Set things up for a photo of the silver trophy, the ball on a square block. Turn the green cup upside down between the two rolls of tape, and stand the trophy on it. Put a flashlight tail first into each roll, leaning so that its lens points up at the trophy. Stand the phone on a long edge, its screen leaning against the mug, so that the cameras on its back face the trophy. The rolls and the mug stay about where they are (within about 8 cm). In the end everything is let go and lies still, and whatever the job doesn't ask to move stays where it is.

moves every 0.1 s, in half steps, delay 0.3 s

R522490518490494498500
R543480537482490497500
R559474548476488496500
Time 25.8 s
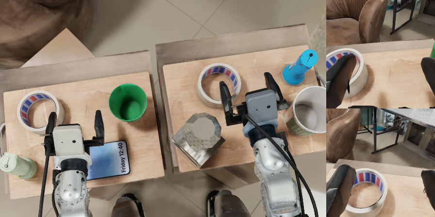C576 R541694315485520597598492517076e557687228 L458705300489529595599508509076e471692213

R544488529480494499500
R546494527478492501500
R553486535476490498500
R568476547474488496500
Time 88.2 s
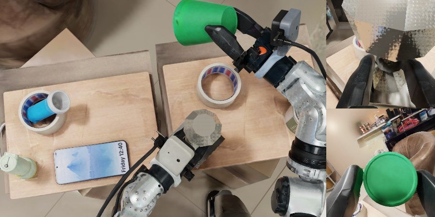C576 R523655327428489568557547568058e558672256 L520694288562525575577500436031e476692215

R485522494497498491490 L420488506507500495490
R470544487495496481490 L420488508509500495490
R456560481494494475490 L416492509507498495490
R464544486495494481490 L440490507507498495490
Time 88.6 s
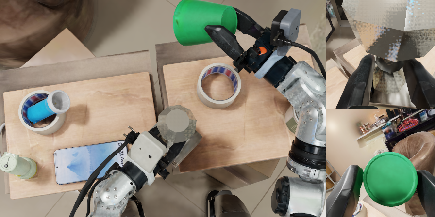C576 R523655327428489568557547568058e558672256 L509690288561527574577499437031e470691216

R464544486495494481490 L440486507507498495490
R462552484495494479490 L430484507507498497490
R455562479494494475490 L411486511506496499490
R466544485497496481490 L436484508506496499490
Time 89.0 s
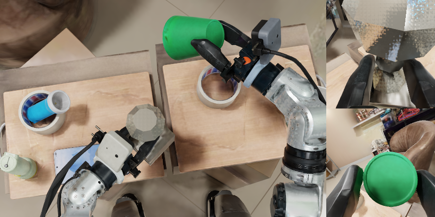C576 R519662324425499566560542568058e557674254 L496691289561525575578499437031e464690214

R466542487497496481490 L438474509507494497490
R462550484495494477490 L430466507507492497490
R454560481494492475490 L411464511508488499490
R468544487497494481490 L436468508508492499490
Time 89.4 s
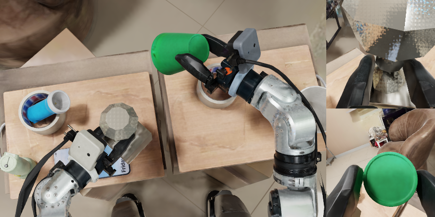C576 R513671321423510563562537569058e556676253 L485691290560525576579498438031e460688213

R468546487495496481490 L440458509508490499490
R464550486495496479490 L436446508506486499490
R456558483494494475490 L422438510506480499490
R470542487495496481490 L442452507506486499490
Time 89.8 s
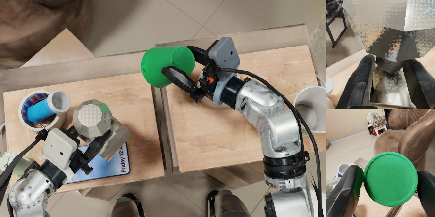C576 R506680318423523560564530571058e554676252 L473688291557524579581497442031e455685213

R464540486495496477490 L448450506506488499490
R454548485496494471490 L446448506506486499490
R456544485496494473490 L449452504506486499490
R455544487495494469490 L459460504506488499490
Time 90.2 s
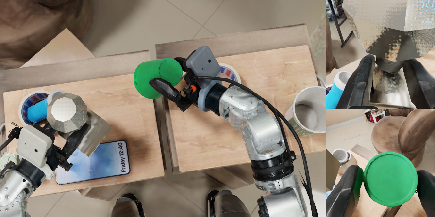C576 R501688316425534557565525572058e552677252 L464682292551523583586498448031e452683215

R448544486496494463490 L465464503506490501490
R441546487495494457490 L473468502506492501490
R445546489495496455490 L482474501506496501490
R468534495497500469490 L488478502506498501490
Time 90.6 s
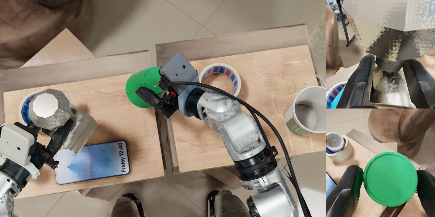C576 R493695313430548553566515573058e547675254 L458678293546523586588497453031e450681216

R483540495497500477490 L490478502508498501490
R486540498499500484490 L490480502508498501490
R482532499500498488490 L490480500508498501490
R486526498503498492490 L490480500506498503490
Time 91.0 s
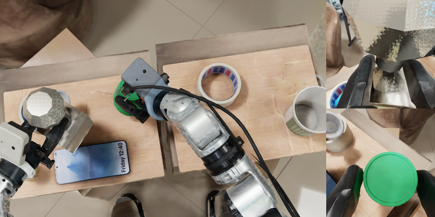C576 R485702311440564549566504575058e537669257 L456677293544524586589497455031e449680216

R492524499 L490480500506498503490
R490518500 L490480500506498501490
R492516499 L490478500508498501490
R492514497 L490478500508498501490
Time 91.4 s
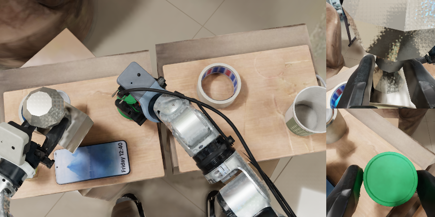C576 R484708311445568548566501575058e535668257 L456677293544523587589497455031e449680216

R490512498 L490478500508498501490
R490514496 L490480500508498503490
R492512497 L490480500508498503490
R490506496 L492482501506498503490
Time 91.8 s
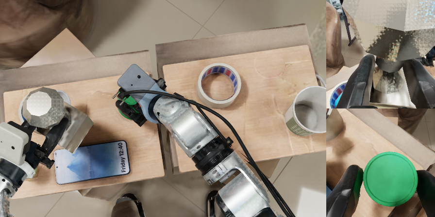C576 R484711311445568549567500575058e535668257 L456677293544524586589496455031e449680216

R490504496 L492484501
R491502495 L494486501
R493504495 L494486501
R493504493 L494486501
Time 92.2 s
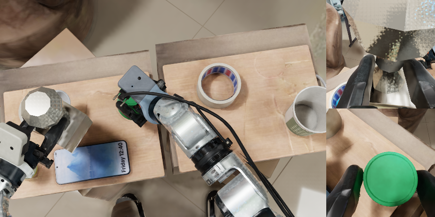C576 R484713312445567549567500575058e534668256 L456676293544523587589497455031e449680216

R493504493 L494486501
R493502493 L494486501
R493504493 L494486501
R493502493 L496488501
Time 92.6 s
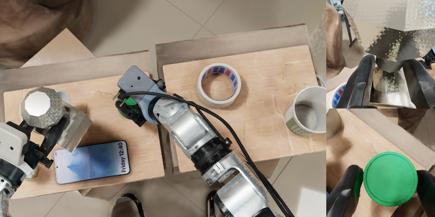C576 R484713312444567549566500575058e534668257 L456676293544523587590497456031e449680216

R493502493 L496492499
R493504493 L498496500
R493504493
R493504493
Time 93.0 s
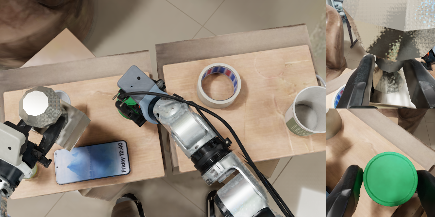C576 R484713312445567549566500575058e534668257 L455674293543522587590498456031e449680216

R493504493
R493504493
R493504493
R497504495
R500504498
R500504498
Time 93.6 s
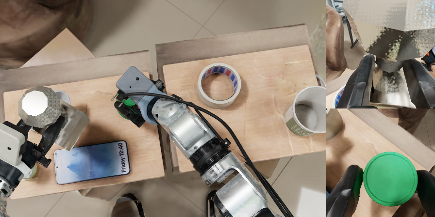C576 R483713312445567549566500575058e534668256 L455674293543522588590499456031e449680216

R500504498
hold
R500502498498500498515
R501502496498500500515
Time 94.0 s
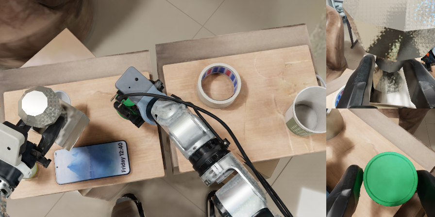C576 R483713311444567549566499575058e533668256 L455674293543522588590499456031e449680216

R501502496498500500512
R496494501
R497494504
R497494504
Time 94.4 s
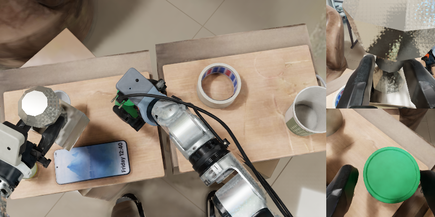C576 R484714311445568548566500575070e533668256 L455674293543522588590499456031e449680216

R497494504
R510466498
R526440492
R532420487
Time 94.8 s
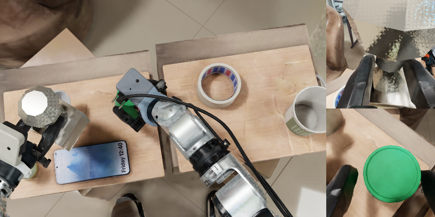C576 R484714311445568548566500575071e534668256 L455674293543522588590499456031e449680216

R521440493
R533462511501500506500
R552480530501504508500
R566480543500506510500
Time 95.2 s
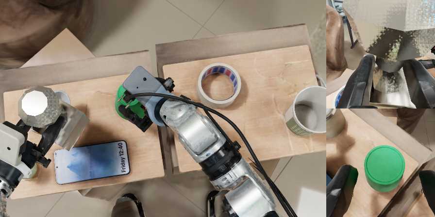C576 R488706309445568549566499575071e538671255 L455674293543522588590499456031e449680216

R540482528500502510500
R544488531500504510500 L520500513
R553492539500506510500 L540498527
R570496547502508510500 L557500535
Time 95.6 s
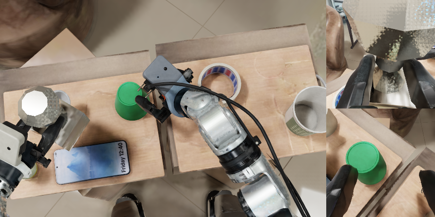C576 R497703314445567550568501574071e544671257 L455674293543522588590499456031e449680217

R547496534501506508500 L543508525
R551492526503510507500 L541512525
R566492520499514504500 L548510530
R583488525502518502500 L559508536
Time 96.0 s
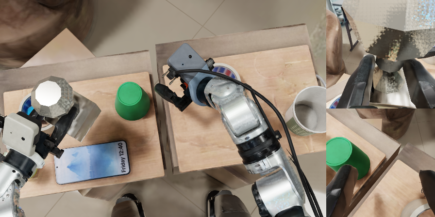C576 R506703319444565551570504571071e550670259 L461673297544520588590499456031e451681220

R558488517502514502500 L545508525
R558490505500516500500 L543514525
R567490496499520496500 L546518527
R578488496499524494500 L552518530
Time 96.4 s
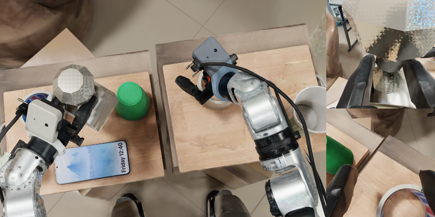C576 R518704323448565555575505566071e555670258 L469673302543520588590499456031e454682225

R561488497501520496500 L544518527
R553488498501518496500 L537514524
R547488497501516496500 L533512519
R541488498501514496500 L530508515
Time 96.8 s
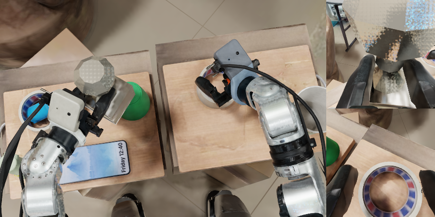C576 R528704321456567559582504557071e560672256 L477676306543521587590498456031e458683229

R535490499502510498500 L524506512
R530492501502508498500 L522504512
R528492500502508498500 L521504511
R520490503502506500500 L517502507
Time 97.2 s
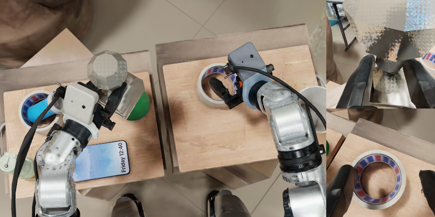C576 R535704320462569562586502551071e562673254 L481678309543522588590498456031e461683231

R520492503502506498500 L517500507
R524492502500508498500 L519500507
R526492500500508498500 L523502510
R522492501500506498500 L519500507
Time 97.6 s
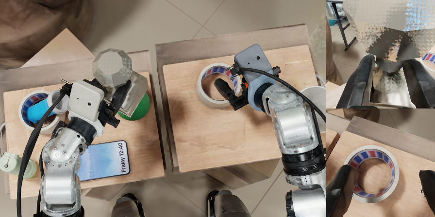C576 R538704319465569563588501548071e563674253 L482679311543522588590498457031e462683231

R516494502 L516498504
R512494504 L512498504
R511492506 L512498502
R511492506 L512496502
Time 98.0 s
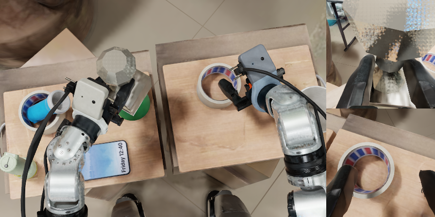C576 R540704319467570563589500546071e563674253 L484679311543523588590498457031e463683232

R512492504 L514496502
R512492504 L514496502
R509492505 L512496502
R509494505 L512496502
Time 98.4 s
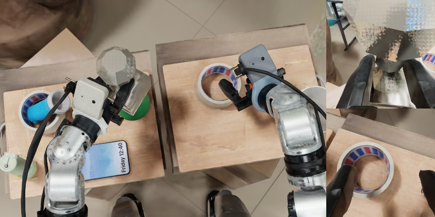C576 R540704319467571563589500546071e564674253 L484679312542523588590498457031e463683232

R510494504 L512496502
R510494504 L512496502
R509492505 L512496502
R509492505 L512496502
R509492505 L510496502
R509492505 L506498501
R509492505
R505494505
R502496502
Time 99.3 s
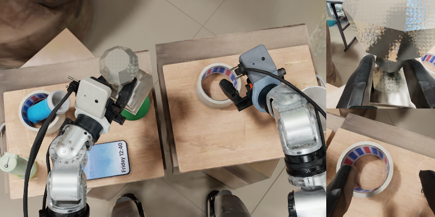C576 R540704319468571563589500545071e564673253 L485679312543522587590499456031e464683232

R502496502
R502496502
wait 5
R497514508502500500469 L500510500
R494530513502500502469 L502520500
R492530511500500500481 L500518498
